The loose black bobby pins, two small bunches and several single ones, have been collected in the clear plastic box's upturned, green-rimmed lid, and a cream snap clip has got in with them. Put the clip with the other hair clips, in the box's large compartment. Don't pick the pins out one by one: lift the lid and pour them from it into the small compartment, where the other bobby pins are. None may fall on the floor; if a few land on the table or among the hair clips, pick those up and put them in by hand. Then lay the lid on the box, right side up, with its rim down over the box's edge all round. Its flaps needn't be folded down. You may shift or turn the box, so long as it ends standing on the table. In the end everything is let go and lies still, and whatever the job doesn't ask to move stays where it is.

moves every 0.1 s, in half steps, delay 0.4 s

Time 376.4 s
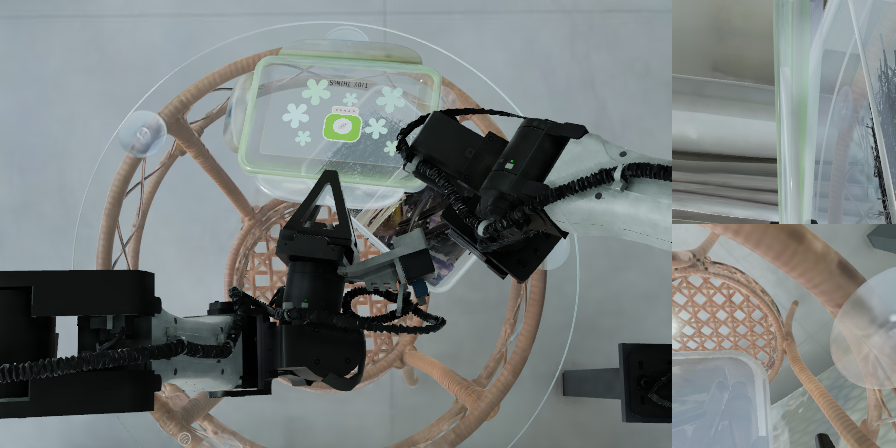C579 R541714284502600493575493434023 L500697301516505599516598492010

R496468500 L483628490487520572490
R495468501 L482630491487520572490
R495468501 L480630490487520572490
R493468503 L480630490487520572490
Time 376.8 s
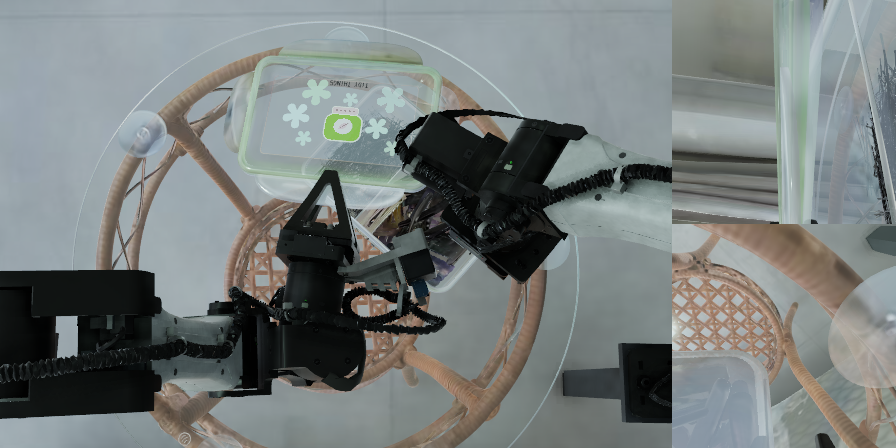C579 R541714284503600493575493434023 L500697301516505598516598492010

R493468503 L480630490487520572490
R493468503 L480630490487520572490
R493466500 L480630490487520572490
R493466500 L480632490487520572490
R493464500 L480632490487520572490
R493464500505502503500 L480632490487520572490
R493462500505502503500 L480632490487520572490
R491462499505502503500 L479632492487520572490
R491462499504502505500 L479632492487520572490
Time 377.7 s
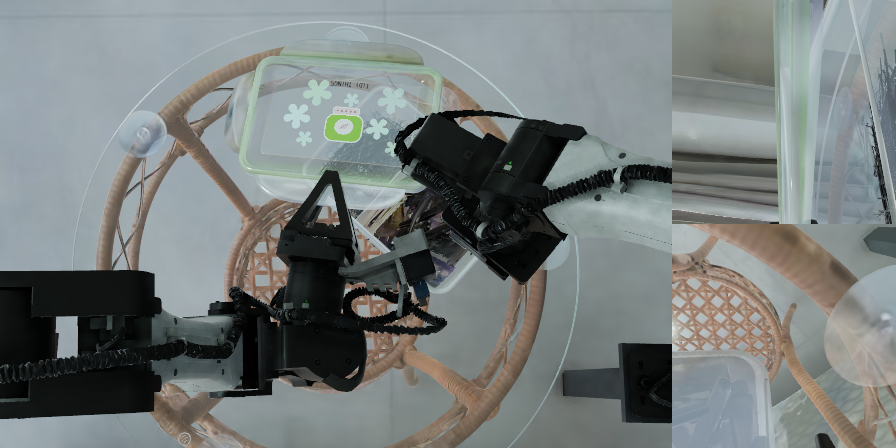C579 R541713284504600493575492434023 L500697301517505598516598492010

R491462499504502505500 L479632492487520572490
R489462498504502505500 L479632492487520572490
R489462498504502505500 L479632492487520572490
R489462498504500505500 L479632492487520572490
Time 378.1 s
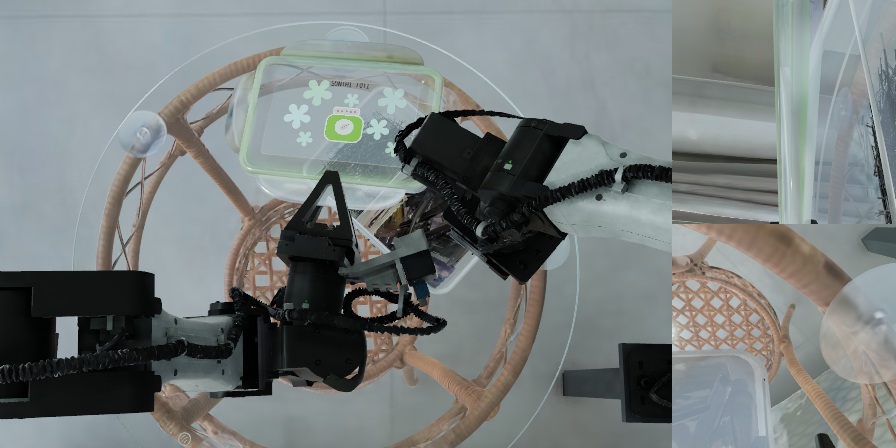C579 R541713284505600493574492433023 L500697301517505598516598492010

R489462498506500506500 L479632492487520572490
R488462497506500506500 L479632492487520572490
R488462497506502506500 L479632492487520572490
R488464497506502506500 L479632492487520572490
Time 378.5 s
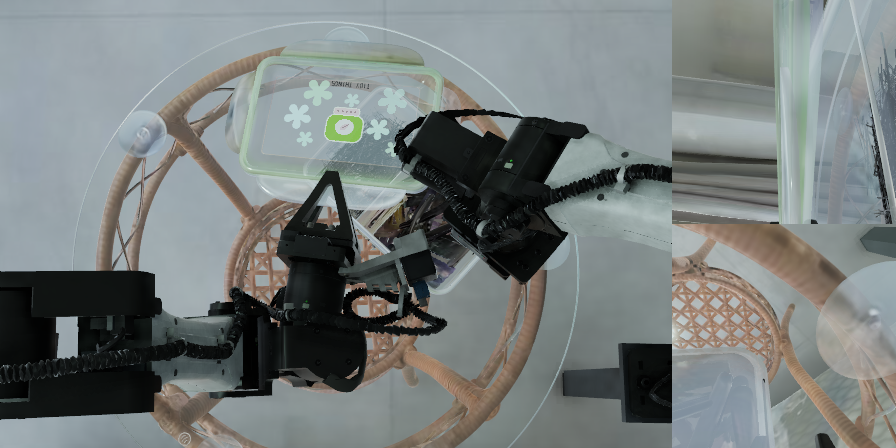C579 R541712284505600493573492433023 L500697301517505598516598492010

R488464497503502507500 L479632492487520572490
R488462497503500507500 L479632492487520572490
R488462497503500507500 L479632492487520572490
R488460497503500507500 L479632492487520572490
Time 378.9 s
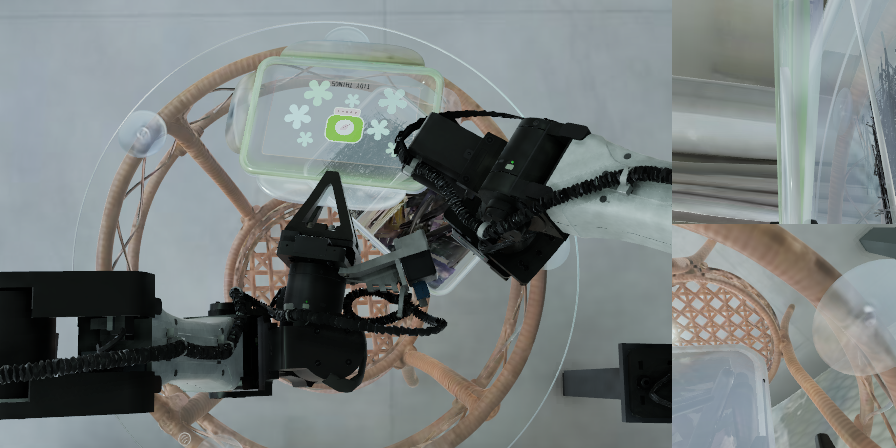C579 R541711283505600493573492432023 L500697301517506598516598492010

R486460496505502508500 L479632492487520572490
R486460496505502508500 L477632491487520572490
R486462496505502508500 L477632491487520572490
R486462496503502507500 L476632493487520572490
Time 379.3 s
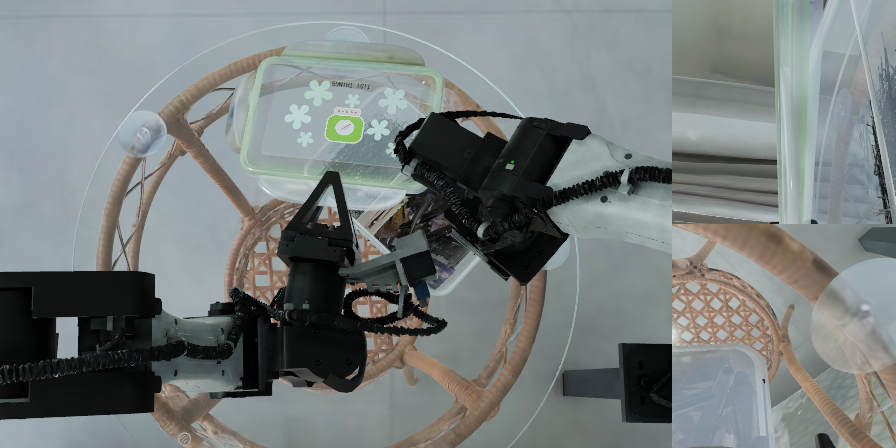C579 R541711283505600493573492432023 L500697301517506598516598492010

R485464498503500507500 L476632493487520572490
R485464498505500508500 L476632493487520572490
R485466498505500508500 L476634493487520572490
R485468498505500508500 L476634493487520572490
